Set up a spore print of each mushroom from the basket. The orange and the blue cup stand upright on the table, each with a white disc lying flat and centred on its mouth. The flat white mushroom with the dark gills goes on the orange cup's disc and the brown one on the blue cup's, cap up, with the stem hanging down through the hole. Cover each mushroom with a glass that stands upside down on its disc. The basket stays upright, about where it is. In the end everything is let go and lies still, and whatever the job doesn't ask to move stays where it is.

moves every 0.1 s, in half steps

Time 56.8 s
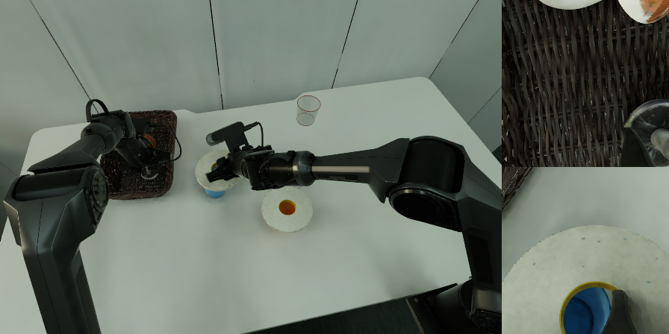C556 R484655358469573561588497548044 L426672362499598518600501500040

R480476481502496511490
R480476481502496509490
R480476481502496509490
R481474485502496511490
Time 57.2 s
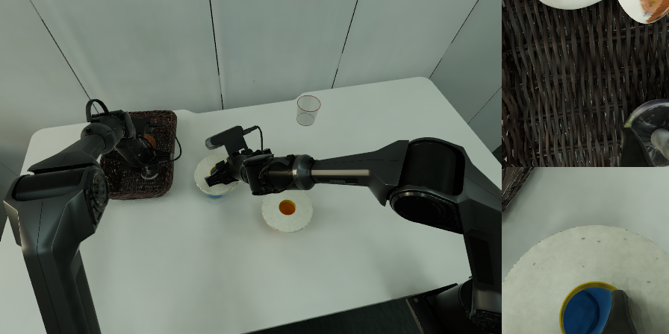C556 R484656356469573561587497549044 L426672362499598518600501500040

R482474490502496511490
R483472494502496511490
R483470494502498509490
R485470494502498509490
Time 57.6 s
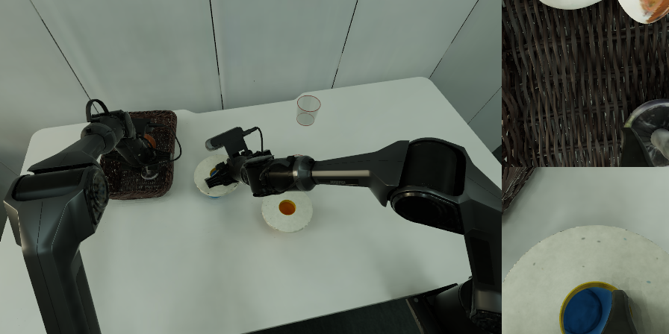C556 R484656355468573560587497549044 L426672362499598518600501500040

R484470496502498509490
R486476497502498509490
R488484497503498507490
R492492498
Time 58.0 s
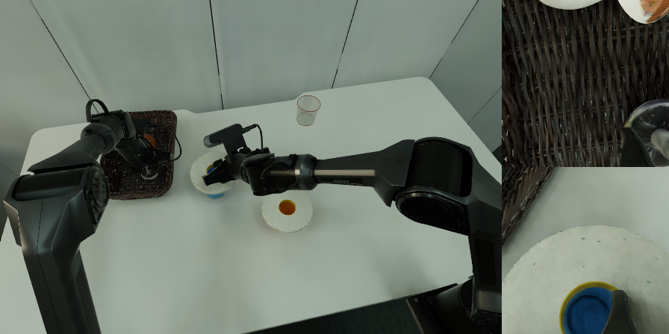C556 R482653355465571561587500550044 L426672362499598518600501500040

hold
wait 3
R497508512498502500490
R493512521496502501490
R493510521
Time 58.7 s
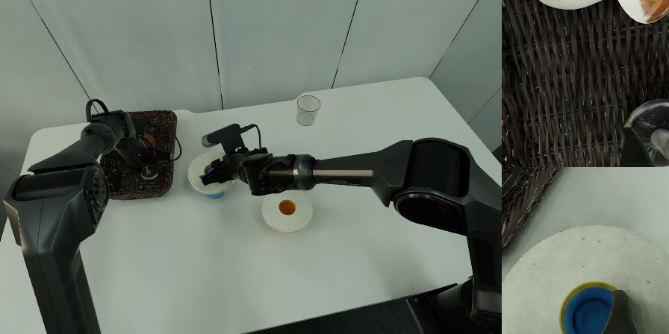C556 R480653355464571561586501550043 L426672362499598518600501500040

R496518518
R500522516
R499520514
R499518512
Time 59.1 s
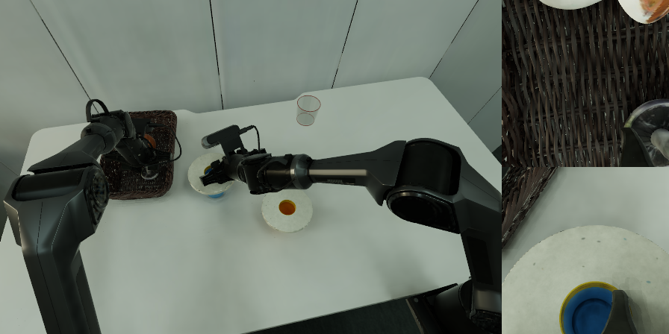C556 R480656356464572560586501551043 L426672362499598518600501500040

R499514512
R499514512
R501518513
R502518511
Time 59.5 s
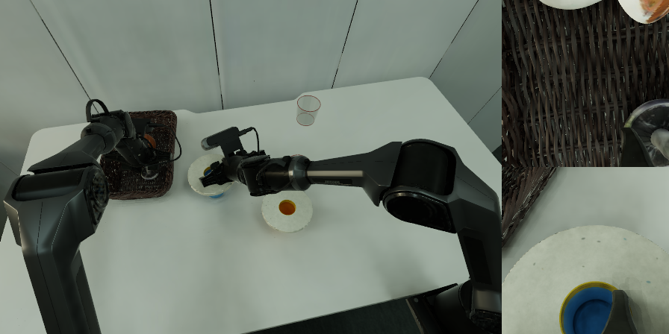C556 R480657356464571560586502551043 L426672362499598518600501500040

R502518511
R504516511
R504512509
R504510509
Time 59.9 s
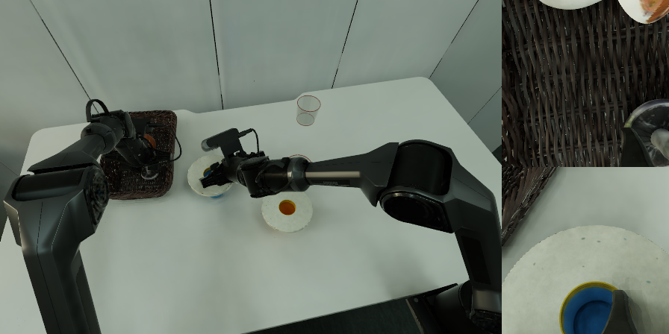C556 R479658356463571560586502551043 L426672362499598518600501500040

R506510510
R506508510
R506510510
R504508507
R501504504
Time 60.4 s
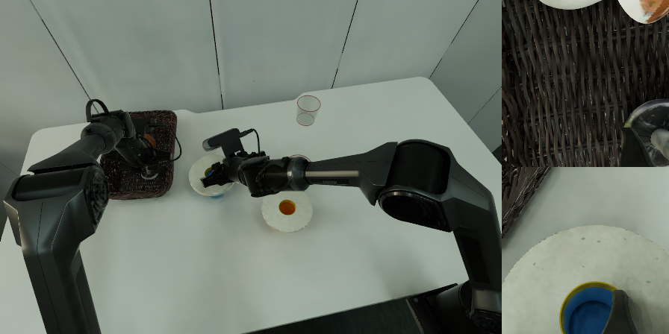C556 R480659357464571560587502550043 L426672362499598518600501500040

hold
hold
hold
hold
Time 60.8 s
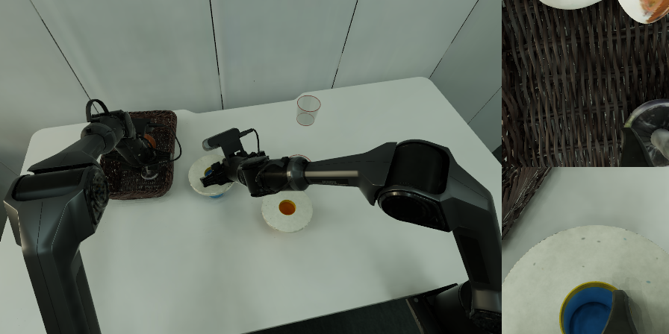C556 R480659357464571560587502550043 L426672362499598518600501500040

R502500500498500500521 L500500500500500500467
R502500500498500500521 L500500500500500500467
R502500500500500500515 L500500500500500500481
L498500500500500500495
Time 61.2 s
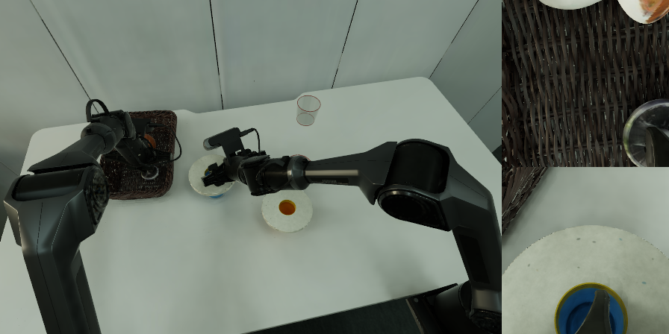C556 R480659358464572560587502550063 L426672362499598518600501500013

L498500500500500500495
L500500500500500500495
hold
R499474498 L499486498
R497448497 L499474498
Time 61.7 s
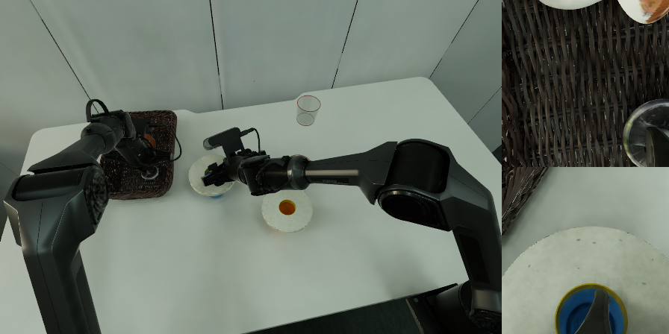C556 R480659357464572560587502550063 L426672362499598518600501500013

R500422500498502501500 L499454494
R501406504495504503500 L497436493
R506414501488506507500 L502426490503498495490
R506428499482508508500 L509424490506498491490
